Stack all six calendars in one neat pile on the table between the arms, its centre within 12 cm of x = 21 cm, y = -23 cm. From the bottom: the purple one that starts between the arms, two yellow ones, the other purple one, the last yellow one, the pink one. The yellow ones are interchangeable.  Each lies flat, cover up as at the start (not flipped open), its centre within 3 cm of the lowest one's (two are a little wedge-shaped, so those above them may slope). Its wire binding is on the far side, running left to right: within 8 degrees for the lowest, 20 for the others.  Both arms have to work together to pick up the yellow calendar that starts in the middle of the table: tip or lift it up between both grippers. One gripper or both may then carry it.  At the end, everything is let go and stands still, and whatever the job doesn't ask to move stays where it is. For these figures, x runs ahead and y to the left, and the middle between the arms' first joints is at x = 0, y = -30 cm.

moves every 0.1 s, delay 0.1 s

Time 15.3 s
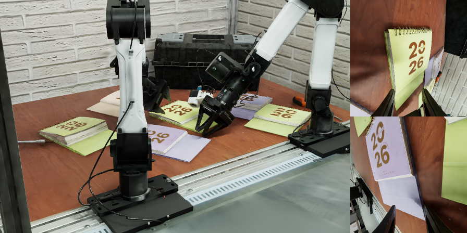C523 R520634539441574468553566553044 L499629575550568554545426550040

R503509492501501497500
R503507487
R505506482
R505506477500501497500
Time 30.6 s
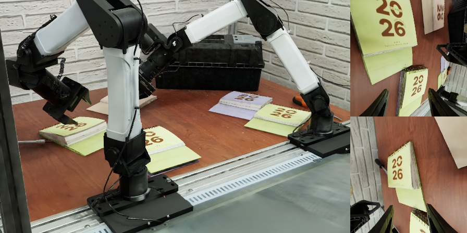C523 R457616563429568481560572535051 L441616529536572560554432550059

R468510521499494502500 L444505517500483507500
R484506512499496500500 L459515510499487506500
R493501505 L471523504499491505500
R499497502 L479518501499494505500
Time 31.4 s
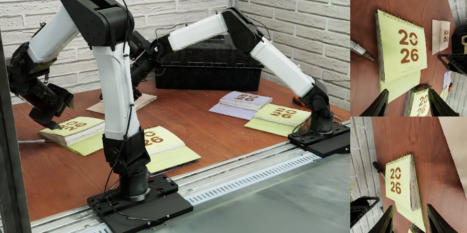C523 R449622568431567474558573537051 L429622535526572564548433557059

R495492505502501502500 L487503497498497503500
R495492505502501503500 L488503497498497503500
R495492505502501503500 L488503497498497503500
R495492505502501503500 L488503497498497503500
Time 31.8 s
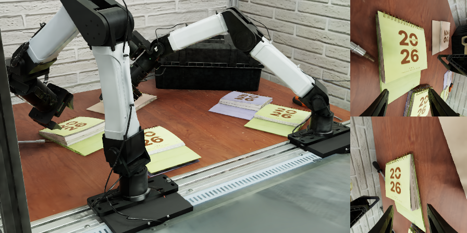C523 R449622568431568474558573537051 L429622535525572564548433557059

R495492505502502503500 L488504497498497503500
R495493505502502503500 L488503497498497503500
R495493505502502503500 L490503497498497503500
R495492506502502503500 L491502497499498502500
R495493506502502502500 L491502498499498502500
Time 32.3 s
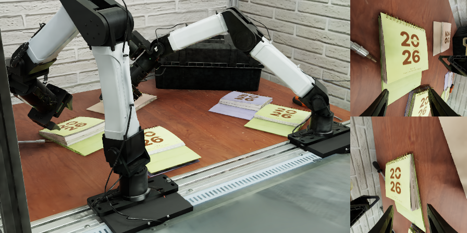C523 R449622568431568474558573537051 L428623535524573564548434558059

R495493506502502502500 L492502498499498502500
R495493505502502503500 L492502498
R495492505502502503500 L492502498
R495493506502502502500 L493502498
R495493506502502502500 L493502498
R495493506502502502500 L492502498
R495492505502502503500 L493502498
R495493505502502503500 L493502498
R495493505502502502500 L493502498
R495493505502502502500 L493502498
R495493506502502502500 L493502498
R495493506502502502500 L493502498
R495493506502502502500 L495501499
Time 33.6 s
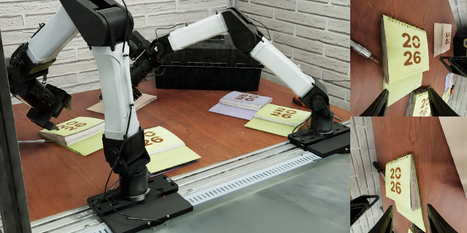C523 R449622568431567474558573537051 L426623534523573564548434558059

R496494505502501502500 L497500500
R496494505 L498499500
R497495505 L498499500
R497497504 L498499500
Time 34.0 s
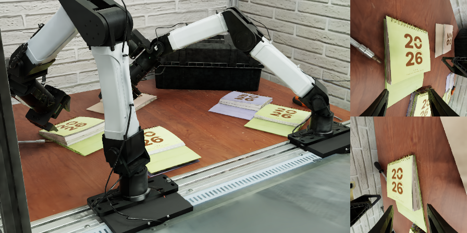C523 R448621568430567474557573537051 L426623534522574564548435559059

R498498504 L498499500
R498497504 L498499500
R498496504 L498487501
R498494504 L499475501
R498491504 L500485502500501501500
R497488504 L503499502
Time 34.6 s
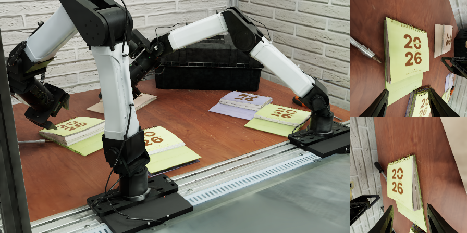C523 R448621568430567474557573537051 L425621534522574563548435559059

R497487504 L506519500500502500500
R498487504 L506532500
R499499504 L505534501
R500508503 L503530502
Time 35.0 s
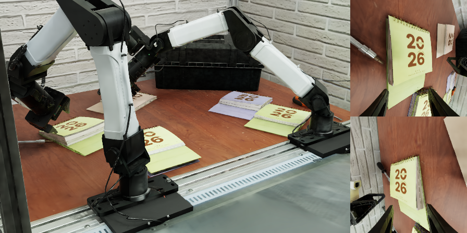C523 R447618568430566474556574537051 L426627534523574563547435560059

R500509503 L502523505502502503500
R500508503 L501520506502502504500
R500507504 L503518507502502503500
R499506504 L505515508
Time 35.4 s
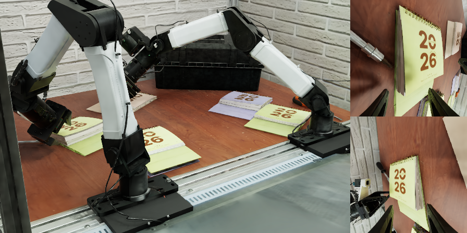C523 R448619568430567474556574537051 L426635534523574563547435560059

R499506504 L508510511
R500506504 L511506513
R500506504 L513503517
R500506504 L514501520501501499500
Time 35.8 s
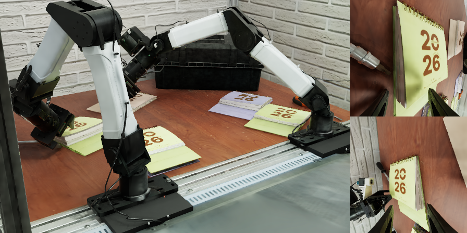C523 R447619568430566474556574537051 L427637537522574563549435558059

R500506503 L514500523
R500506503 L514500524
R500505503 L515501526
R500504503 L514501526
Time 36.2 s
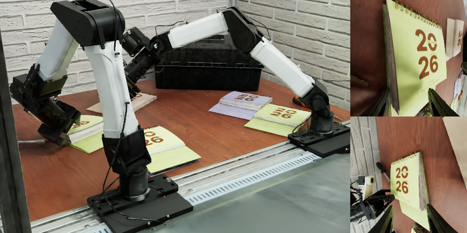C523 R447619568430566474556574537051 L431637543522574563550435558059

R500504504 L511501522
R500505503 L509500519
R500504503 L506499514
R500505503 L505499511
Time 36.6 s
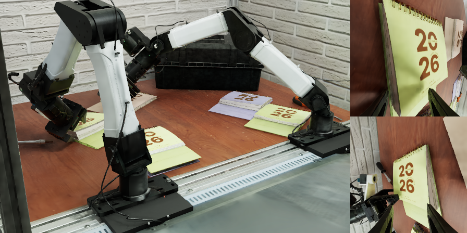C523 R447619568430566474556574537051 L434638548523574563549435559059

R500505503 L502496506
R500505503 L501494504501501502500
R500505503 L498486501502501503500
R500505503 L495478499503501503500
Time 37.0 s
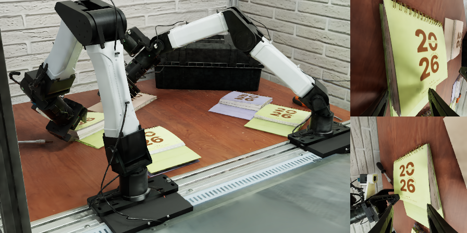C523 R447619568429566475556574537051 L434638548522574563548435559059

R500504503 L495465497503501504500
R500503502 L494453498503502504500
R511490501500501501500 L492444501504497503494
R522478500500501502500 L493442502505492501494
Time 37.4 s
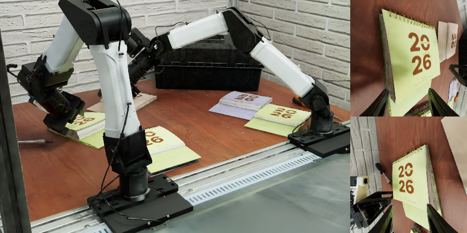C523 R447620569430567475556574538051 L432630548521574564549435559057

R531461503501503503500 L493446501505482498500
R529432508503504508500 L490450501505475496500
R498431515504504512500 L484467502506470495500
R473449518503504511500 L482486504507467495500
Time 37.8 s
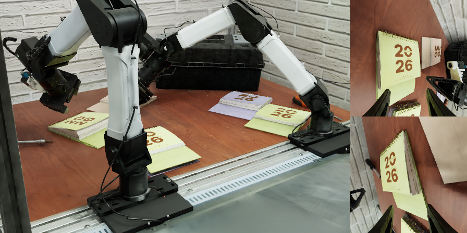C523 R458621569433570476561571535051 L428614549510570571538432562053

R464481515501503506500 L483509504506470495500
R469511510 L484520505505474496500
R488535503497502493500 L487520507505483499500
R499539499496502493500 L488522509505490501500
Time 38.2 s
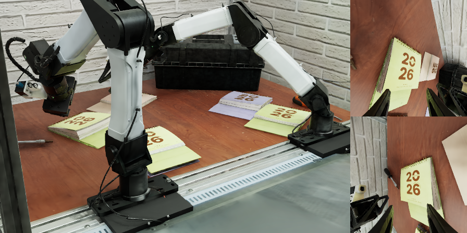C523 R447613574425563480554575537051 L424619548494569572515429569053

R503520498497501496500 L492514508504495502500
R501503499 L495505507504497503500
R498494499 L497494507504499504500
R498494499 L498493507503500504500
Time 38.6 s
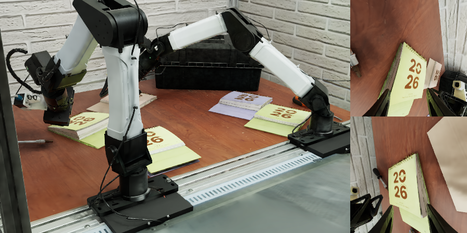C523 R448622574429567479558573536051 L421624549490568573509428569053

R498495499 L500495505502500503500
R499495499 L501495505502500503500
R499495499 L501495505502501503500
R499495499 L502496505502501503500
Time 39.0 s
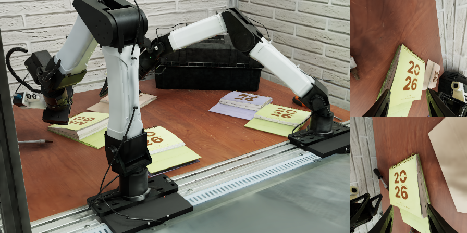C523 R448622574429567479558573536051 L420624549489568573509428568053

R499495499 L502496504502501503500
R499495499 L502496504502501503500
R499495499 L502497504
R499495499 L503497504
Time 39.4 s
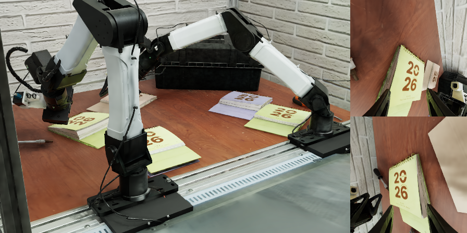C523 R448622574429567479558573536051 L420624549489567573509427568053

R499495499 L503497503
R499495499 L503497503
R499495499 L503497503
R499495499 L503497503
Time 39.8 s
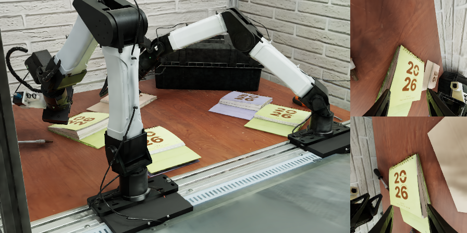C523 R448622574429567479559573535051 L420624549489567573509427568053

R499496499 L503497503
R499495499 L502497503
R499496499 L500496503
R499496499 L499495502
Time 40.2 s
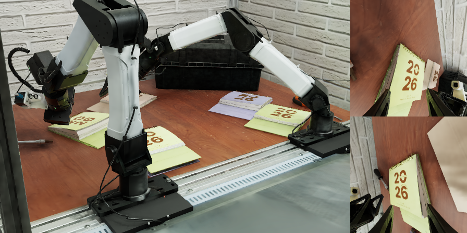C523 R448622574429567479559573534051 L421624550489567574510427568053

R499495499 L499496501
R499495499 L500496501
R499496499 L500496501
R499496499 L500496501
R499495499 L500496501
R507493497 L506494493
R516489495 L512491484
R526487490500497501500 L521490473500498500500
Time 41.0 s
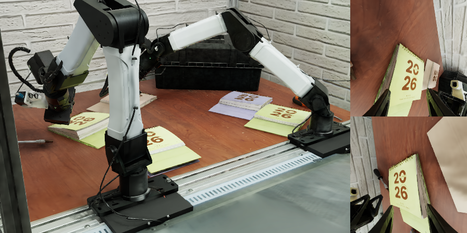C523 R449624574430568479560573534051 L422623549488566574511427567053

R529474488501496503500 L527492466500497500500
R500471495502495507500 L514507485499496499500
R473478501503495509500 L497522506498495497500
R462489505503495508500 L483529522497495497500
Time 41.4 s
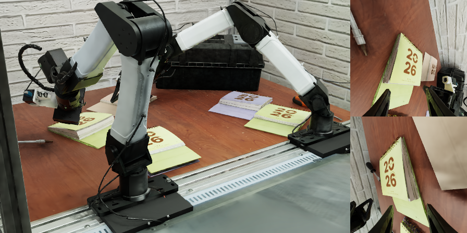C523 R455623571432569477561572534051 L428621543486564575511426566053

R467508503502496502500 L480524527499496499500
R488528498500497496500 L480510523502497503500
R500533496499497494500 L481504518505498505500
R504530494499498495500 L487507512504498504500
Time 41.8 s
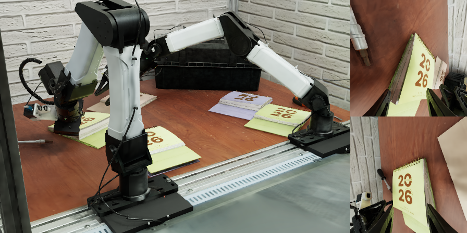C523 R444622574427564477555575536051 L426632547487569571506429570053

R502527494500498498500 L493513510503499502500
R501526493 L497515507
R500526492 L500515505
R499523492 L500514504
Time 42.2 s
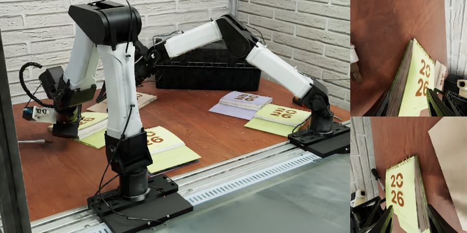C523 R445628574428566477556574536051 L424635550485566573507427568053

R498520491 L499512504
R500520490500498498500 L501513502499499499500
R501521489500498496500 L504514499497499498500
R502522488500499495500 L507515498496499497500
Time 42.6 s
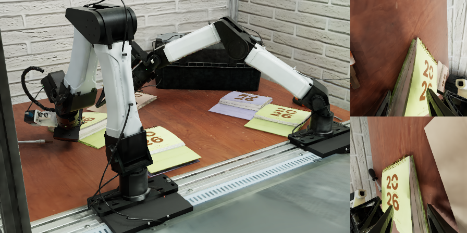C523 R444631573428566477556574536051 L424637551484566574508426567053

R502522487500499494500 L509518497494499496500
R501519483499498495500 L513519498494500495500
R500519478498497495500 L517521500494502493500
R499518475498496495500 L519518501495503492500
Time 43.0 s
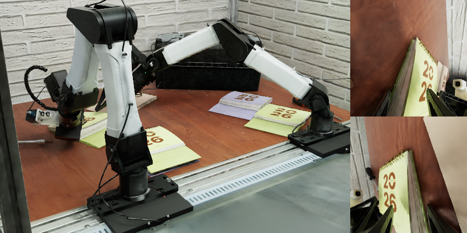C523 R444633571429566476556574537051 L425637552483566573508427568053

R499516473497495496500 L519516502497504492500
R497510470497494498500 L518511506499505493500
R495504467497493501500 L518507509501507493500
R492497468497493503500 L516501512503507495500
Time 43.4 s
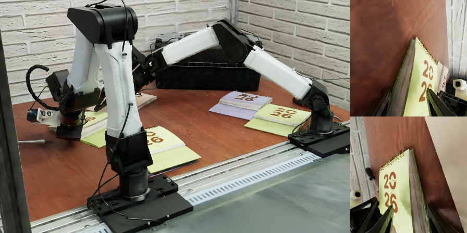C523 R443633571429566476557574536051 L425637553482566573508427568053

R489489468498493505500 L514495515505507497500
R487469468498492507500 L512481517507508498500
R485449469499492510500 L511466519508508499500
R486435467499492510500 L512455519508508498500
R488425464498491510500 L512445519508508498500
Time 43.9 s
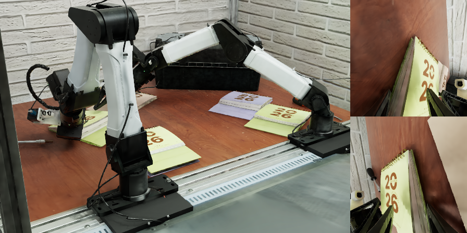C523 R443631572429566477557574537052 L425636552482566573508427568053

R491416463498491509500 L513438520508509498500
R492407461497490510500 L515436518508509497500
R497407457498492512500 L522443513507513497500
R503412454498493513500 L528451508506516497500
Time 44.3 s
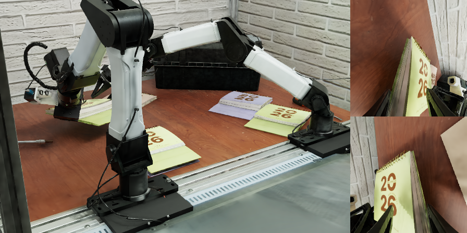C523 R441621573428566478557574537052 L424620554480563575509425566053

R515429446497495512500 L540470499505522495500
R520445441497497512500 L549484492503527495500
R524456437496499512500 L555492486503531494500
R522458438497500514500 L560497480503533494500
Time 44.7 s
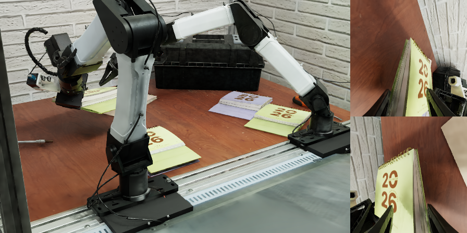C523 R451612567429567481559573534052 L430612551488563577517425564053

R522454441497502517500 L563498477504534493500
R521448446498504519500 L566496475504535493500
R521443450499506521500 L566495474504535492500
R519441455499507522500 L567495471504535491500
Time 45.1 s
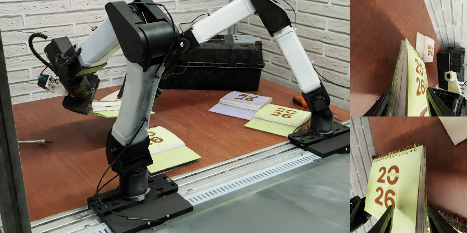C523 R466615553431571484565570528052 L443612542505565576532427560053

R521442457498509522500 L568497468504535490500
R522444459498510521500 L570498465503535489500
R521446461497511521500 L568497465503533489500
R520447464497511521500 L565495466503531489500
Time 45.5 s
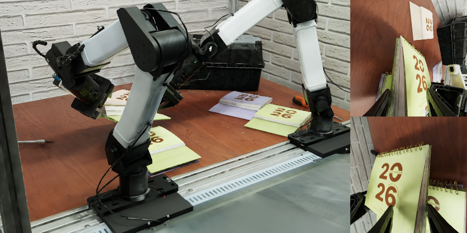C523 R481614540429570491567571523052 L457612533524566572548428550053

R514454469497511521500 L559498470503527488500
R509460472496510520500 L554502473503524487500
R501471478496508519500 L547509478503519486500
R496478481495507519500 L541513483503516486500
